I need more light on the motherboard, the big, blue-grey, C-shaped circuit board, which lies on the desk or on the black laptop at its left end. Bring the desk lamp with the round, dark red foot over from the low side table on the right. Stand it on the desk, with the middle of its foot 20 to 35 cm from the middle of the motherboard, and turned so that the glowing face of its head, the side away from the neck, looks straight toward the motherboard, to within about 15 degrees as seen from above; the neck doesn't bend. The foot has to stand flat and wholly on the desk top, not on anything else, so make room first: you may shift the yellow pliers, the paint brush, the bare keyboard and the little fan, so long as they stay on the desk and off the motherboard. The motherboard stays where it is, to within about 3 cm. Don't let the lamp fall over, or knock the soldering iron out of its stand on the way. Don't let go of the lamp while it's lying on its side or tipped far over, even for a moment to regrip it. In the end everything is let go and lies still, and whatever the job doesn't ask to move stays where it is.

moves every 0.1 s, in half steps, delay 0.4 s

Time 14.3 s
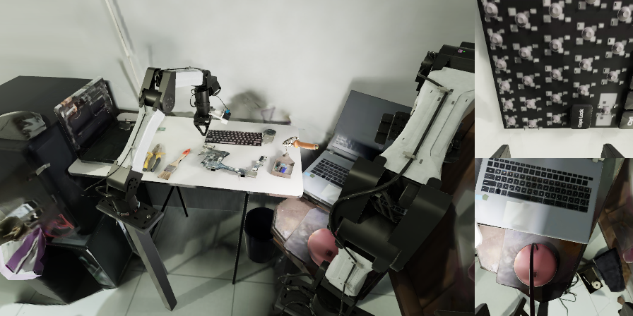C541 R593591361525588541587498451095 L462662487500600500488500401065

L551444421507522467500
L556454432510522465500
L555458437511520463500
L558456436512522461500
L560452437513522459500
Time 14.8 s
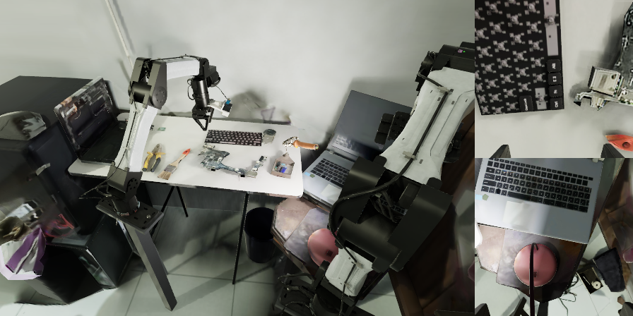C541 R593591361525588541587498451095 L467646472511599495481497402065

L560452437515522460500
L561454435513522459500
L560456433512520461500
L561456435512520461500
L561458435511520460500
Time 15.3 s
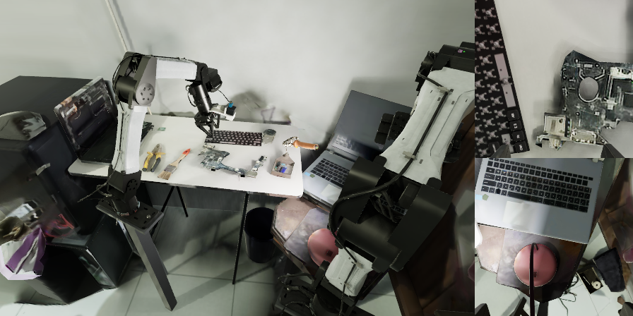C541 R593591361525588541587498451095 L476644457528596493470501405065

L565458436512518458500
L565458436510518457500
L548462458509512466500
L551460462509510466500
L555462457509512466500
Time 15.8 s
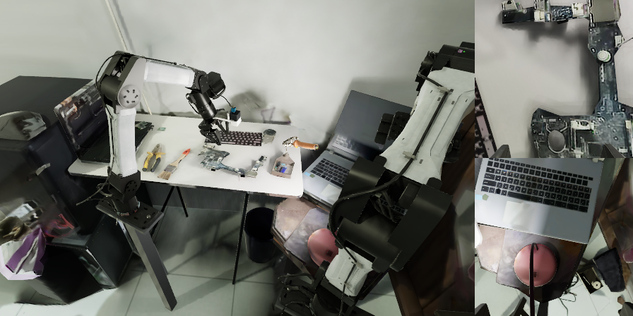C541 R593591361525588541587498451095 L486641441544589490458510410065

L561466443509514464500
L550464455508512468500
L554464459508510465500
L559462459509510464500
L567464448508512461500
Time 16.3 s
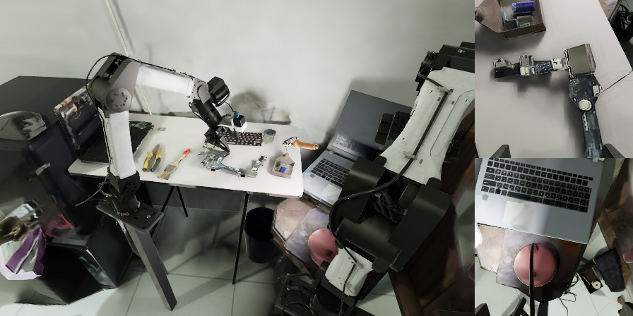C541 R593591361525588541587498451095 L496640430556582486452518414065

L554462459507512467500
L559460464508510465500
L563460464510510462500
L570468452508512461500
L556470460507510467500
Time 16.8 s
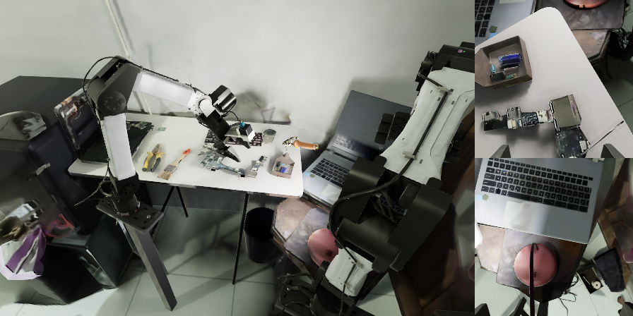C541 R593591361525588541587498451095 L506640418565574480447525419065

L561470468505510466500
L568478469505510466500
L576488457505512466500
L557488463504510472500
L560482467505510471500
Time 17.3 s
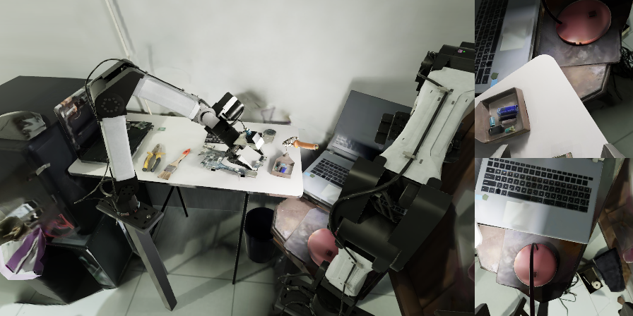C541 R593591361525588541587498451095 L515639408572565476445533424065

L566478468505510466500
L577484460504510463500
L561480468505508471500
L567470470505508466500
L575460473507510463500
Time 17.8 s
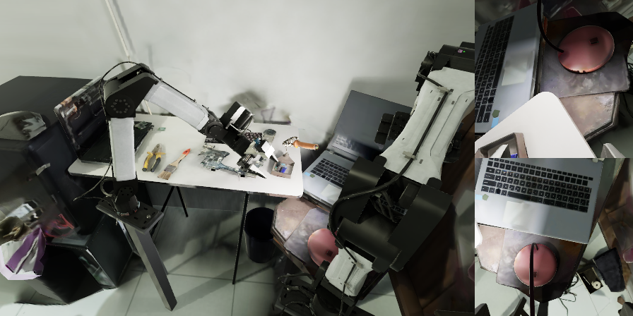C541 R593591361525588541587498451095 L527640400578555470444541428065

L588464469507512458500
L569464474505508466500
L567462470504508463500
L572458469505510462500
L583460466504510459500
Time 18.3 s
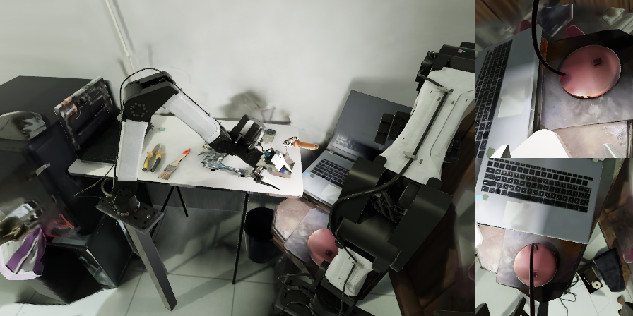C541 R593591361525588541587498451095 L538644391581546464443547432065

L567462473505508466500
L555460475504508468500
L549456481503506470500
L550458484503506470500
L541466488503504474500
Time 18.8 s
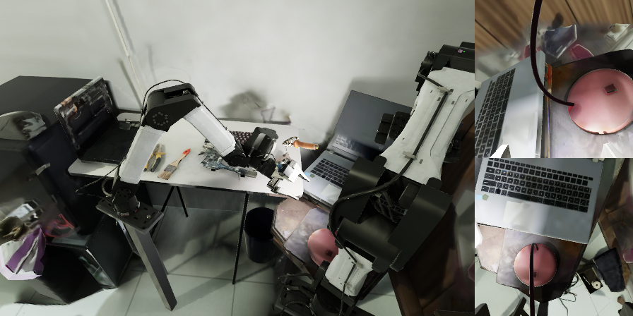C541 R593591361525588541587498451095 L551647383583536458445555437065

L534468489504504477500
L528466490503502479500
L526464494503502479500
L525466496502502480500
L525468496503502481500
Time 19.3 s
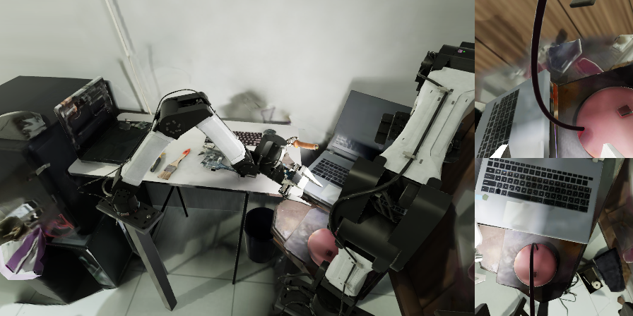C541 R593591361525588541587498451095 L558647378584528454447560440065

L526470494502502483500
L520470497502500483500
L513470501502500485500
L509470505502498485500
L508468507502498488500
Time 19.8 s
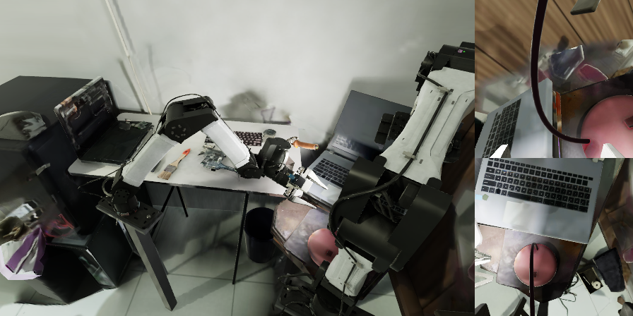C541 R593591361525588541587498451095 L562647376584525452448562442065

L508472507502498488500
L508472507502498488500
L508472507502498488500
L508472507502498488500
L508472507502498488500
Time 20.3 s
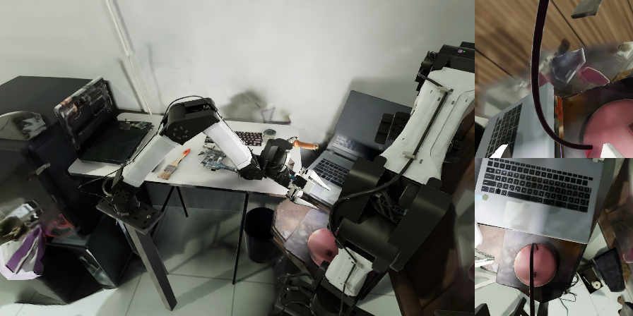C541 R593591361525588541587498451095 L563646375584523451449563442065

L508472507502498488500
L508474507501498489500
L506480506502498492500
L504486505
L504488502
L503490504
L503490504
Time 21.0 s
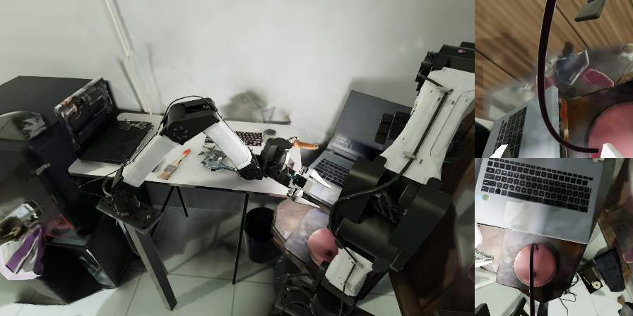C541 R593591361525588541587498451095 L563645375585521451451565442065

L504490505
L503490504
L503492504
L503490504
L503492504
L503492504
L504492505
L503492506
L502492505
L503492504
L530496491
L557498479
L555502480
L553520474499494506500
L548530479499492511500
L543528489499492511500
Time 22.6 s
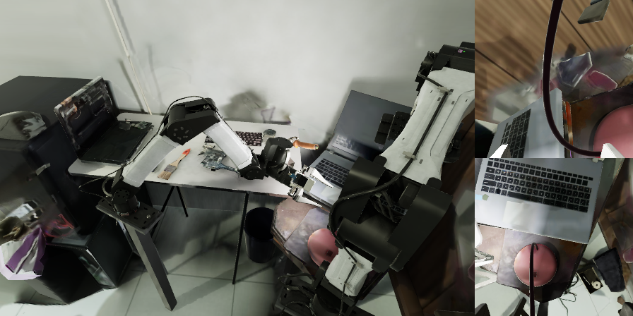C541 R593591361525588541587498451095 L566643374585518451453567443065

L539528492500492509500
L533526493500492509500
L536524493500492509500
L525522496500494509500
L521522495500494509500
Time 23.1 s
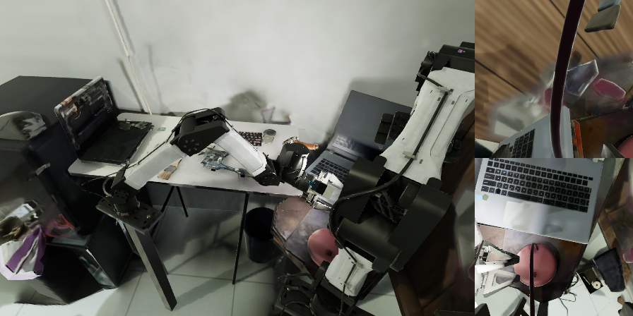C541 R593591361525588541587498451095 L576643368585516450454568444065

L519520499500494509500
L521520500501494507500
L520520497499494506500
L518522496499494506500
L518522496501494507500
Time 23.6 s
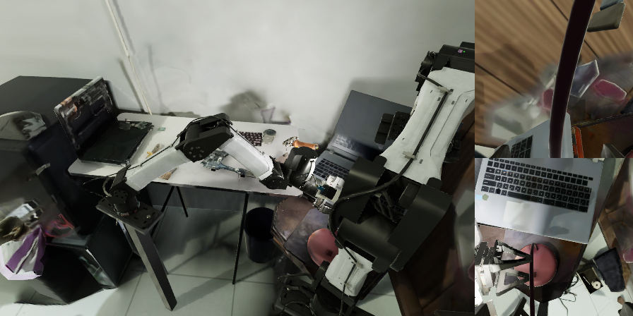C541 R593591361525588541587498451095 L582644365585517450453568444065

L517520498501494507500
L512516502501494507500
L509514505501494507500
L505516507501494507500
L505516507499494506500
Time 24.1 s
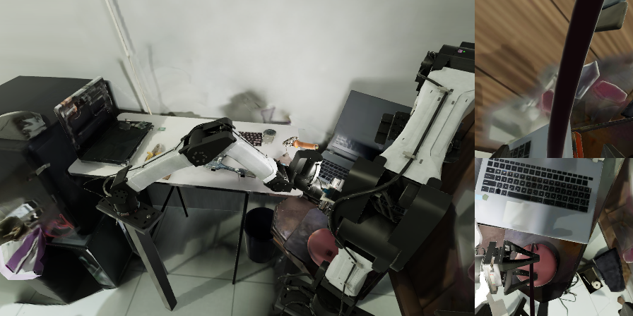C541 R593591361525588541587498451095 L585646363585517450453568443065

L503516506500494504500
L503516506500494504500
L503512506500494504500
L503512506500494504500
L503512506500494504500
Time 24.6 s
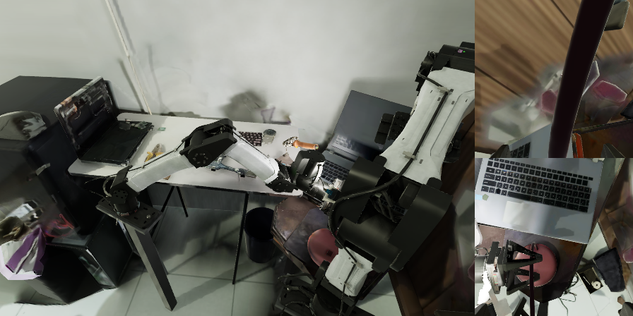C541 R593591361525588541587498451095 L586646363585517450453567443065

L503512506500494504500
L503512506500496504500
L502512505
L501510503
L501506503
L501504503
L501504503
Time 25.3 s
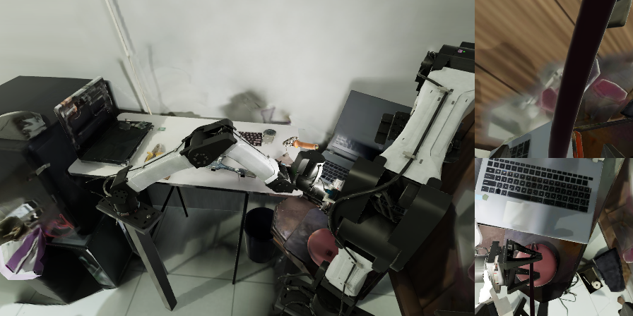C541 R593591361525588541587498451095 L586646364586518451453567442065

L501504503
hold
hold
hold
hold
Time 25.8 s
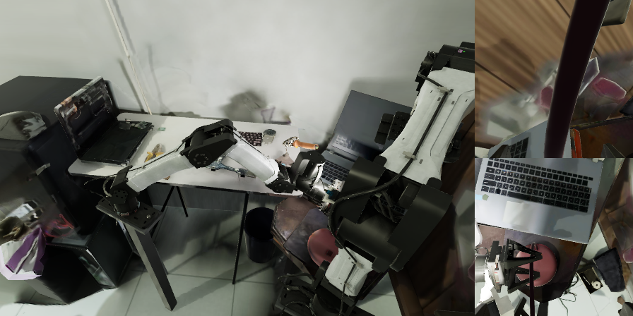C541 R593591361525588541587498451095 L586647364586519452453567442065

L502502501502498501460
L502500501502498501460
L502500501500500500460
L500498500501500498474
L501498498501500498484
L499502497500502500491
L499502497500502500491
L499502497500502500491
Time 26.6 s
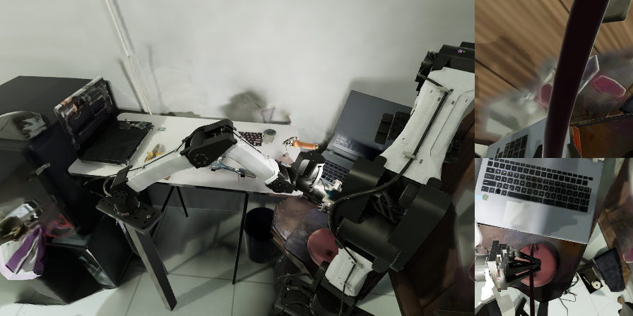C541 R593591361525588541587498451095 L587648364586520453453566442013

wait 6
L492452498502500496491
L487404499502500492491
L479358500502500488491
L475312500502500483491
L484316500501500478491
L495322502501500469491
L499338502500500466491
L499356502500500468491
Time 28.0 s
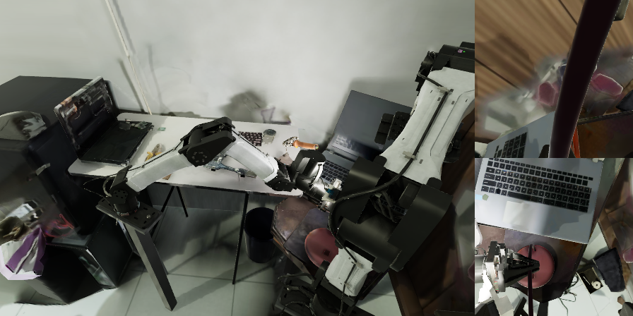C541 R593591361525588540587498451095 L585647364585523453450564442009

L500362500501500469491
L500358500500500468491
L500358500500500466491
L502356501500500466491
L502356501500500466491
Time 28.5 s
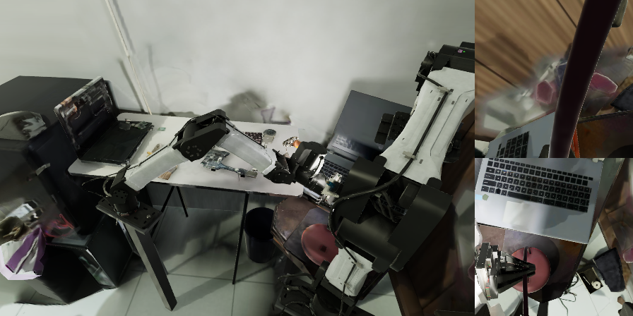C541 R593591361525588540587498451095 L583642364584526453448563442009

L502356501500500466491
L502356501500500466491
L502356501500500466491
L474344506500498468491
L475354504500498470491
L455362507500498475491
L452382512499496477491
L433404518499494486491
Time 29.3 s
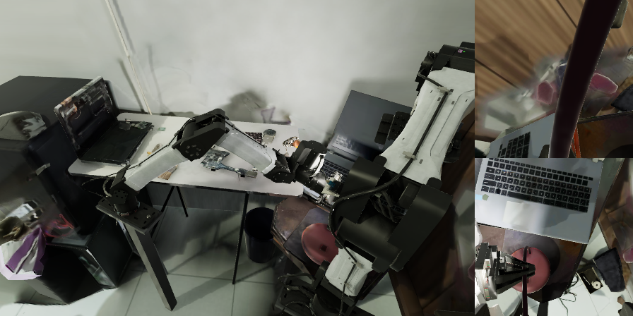C541 R593591361525588540587498451095 L583639364585525453449564442009

L428412522499494490491
L431408526500492488491
L430402528498490487491
L427402528500490488491
L428410527499490490491
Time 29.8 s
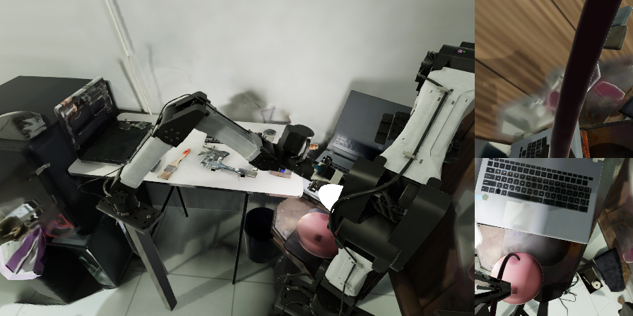C541 R593591361525588540587498451095 L572625364586521453453566442009

L429418529498490492491
L426428530498490495491
L428438531496488498491
L426444535498486499491
L426446539498486499491
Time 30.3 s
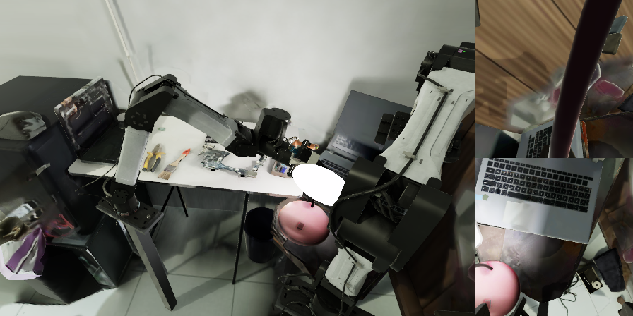C541 R593591361525588540587498451095 L557613367588520456456567441009

L424450543498484499491
L425454550498482499491
L426460551497482501491
L427466553497482501491
L451478539497486501491
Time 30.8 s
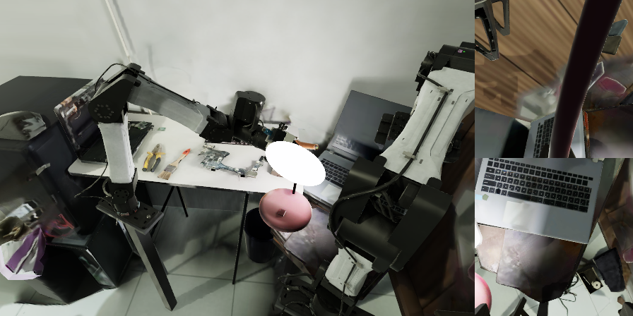C541 R593591361525588540587498451095 L542602372590519461459568439009

L452484542497484501491
L449486547497482501491
L435484560497478501491
L451482548497482501491
L452478549496482498491
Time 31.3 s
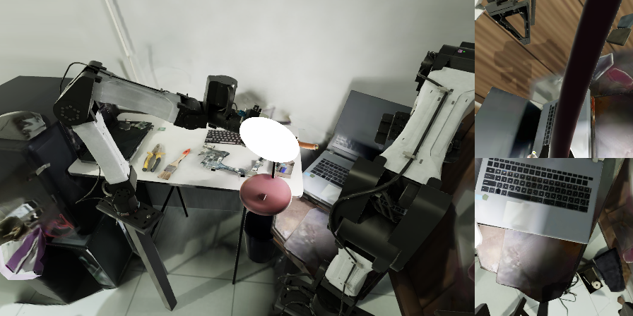C541 R593591361525588540587498451095 L528595381593519469465568435009

L451484551496482498491
L439492565497480501491
L455494548497486501491
L456492542498488499491
L455494544498488499491
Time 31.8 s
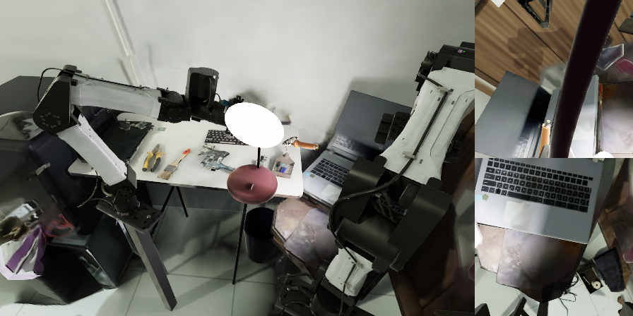C541 R593591361525588540587498451095 L518592389596519479472568432009

L442498555497484501491
L439496565498482499491
L442494564498482499491
L444500560500484500491
L448504561499484502491
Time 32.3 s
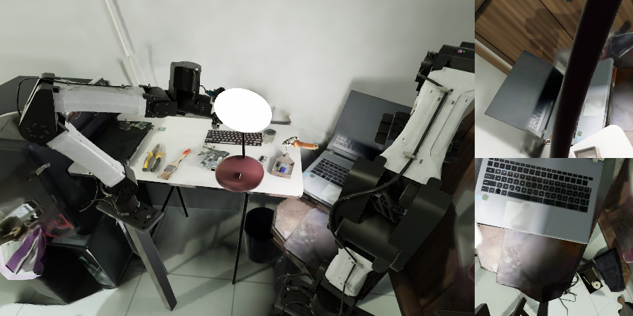C541 R593591361525588540587498451095 L507590401598519492481567428009

L447508562499484502491
L451510560499486502491
L450510562500486500491
L453508561500486500491
L454508559498486499491
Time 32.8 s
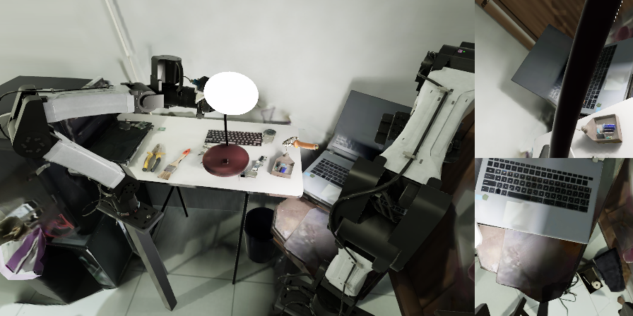C541 R593591361525588540587498451095 L495588416598518509494567426009

L454506559500486500491
L454508563500486500491
L456510563500486500491
L458510568498486499491
L457508570498486499491
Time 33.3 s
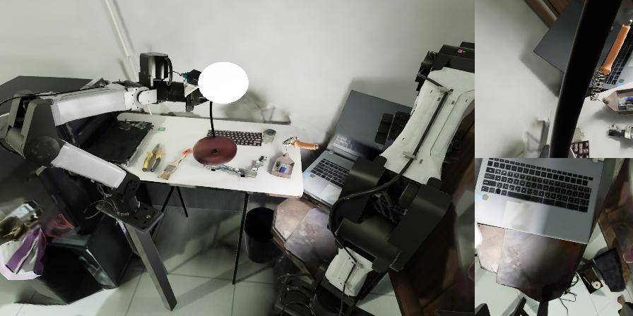C541 R593591361525588540587498451095 L484589431595518524506567426009

L460502569501486498491
L459494571504486497491
L458486573506486497491
L458480573509486496491
L456474576511484497491
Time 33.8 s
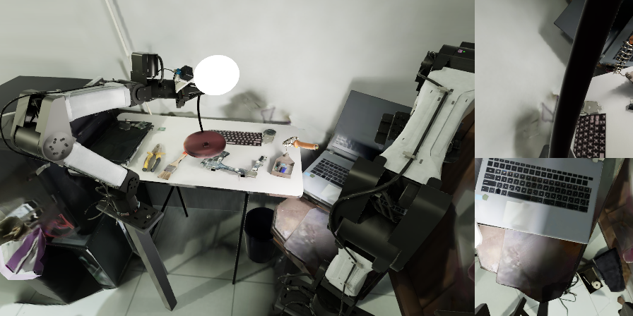C541 R593591361525588540587498451095 L473592445590520538516565426009

L456472576511484497491
L458474575511486497491
L457476579511484497491
L454480580508482498491
L454480580508482498491
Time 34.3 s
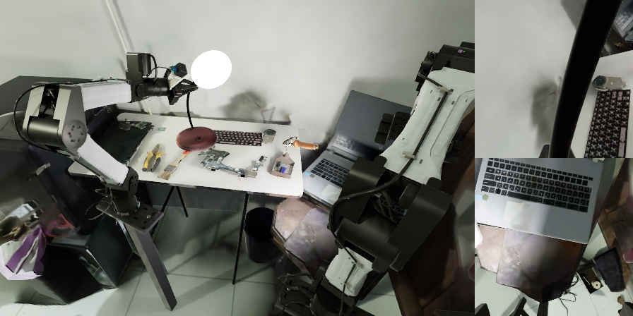C541 R593591361525588540587498451095 L463595457584522549526564427009

L449478584508480498491
L447478587510478499491
L445480586508476498491
L445486586508476498491
L445492586506476497491
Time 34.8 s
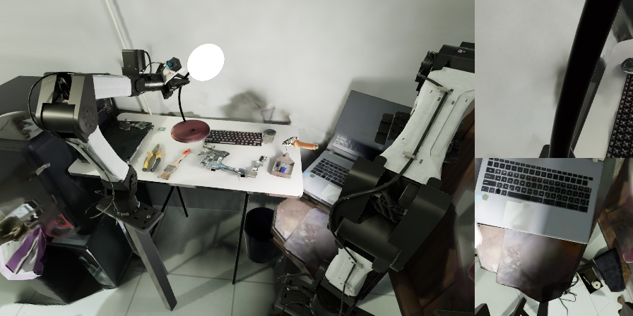C541 R593591361525588540587498451095 L453596472577521560535564432009

L451492580506478497491
L460504565505484498491
L470508550507488499491
L478512540508492498491
L483506534508494498491
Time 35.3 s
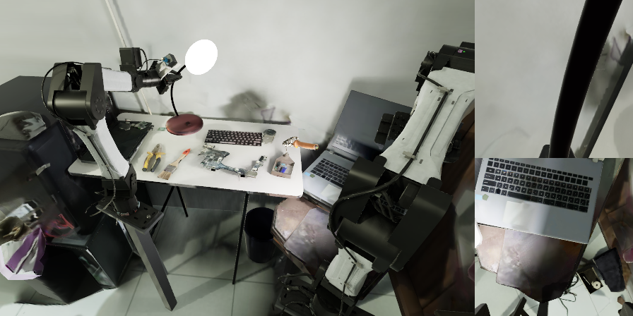C541 R593591361525588540587498451095 L444597485569521569543565437009

L486510529508494498491
L487512523505496498491
L489518519
L489524517
L490528515
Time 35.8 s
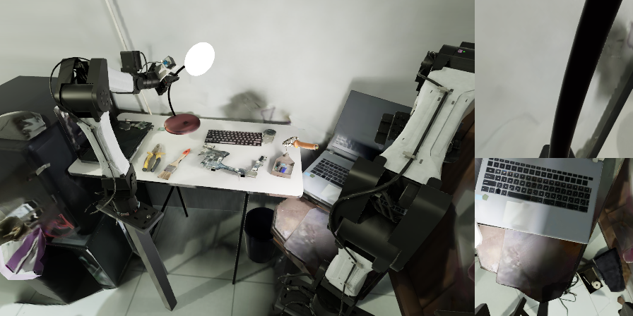C541 R593591361525588540587498451095 L439601492564521574547566441009

L491528516
L491528516
L491520513
L492514510
L492510510
